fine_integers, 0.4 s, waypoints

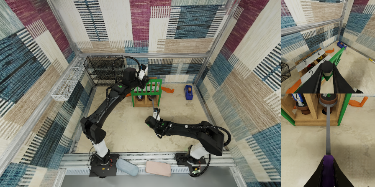R 271 -72 79, 73 1 -68, 1 -100 -1, 21. L 433 -4 381, 67 -66 -35, -70 -72 1, 22. Camera -124 30 897, 64 1 -77, -1 -100 -2
27060,-7155,7876,-28738,-60,-12475,2098,43340,-438,38121,21117,-8506,14560,2200

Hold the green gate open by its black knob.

27166,-6432,7780,-28336,46,-12059,0,43340,-438,38157,21048,-8467,14750,0
